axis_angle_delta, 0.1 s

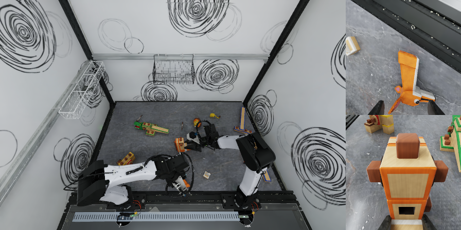R 299 -25 68, -1 91 -40, 100 0 -1, 31. L 93 18 81, 4 -41 -91, -47 80 -38, 47. Camera -126 65 886, 64 -1 -77, 0 -100 1

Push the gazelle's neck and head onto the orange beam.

right position: 0.0 0.0 0.0; rotation: 0.43 0.71 0.55 0.1; gripper: 1.9
left position: 0.0 0.0 -0.8; rotation: 0.98 -0.16 -0.09 0.7; gripper: 4.6
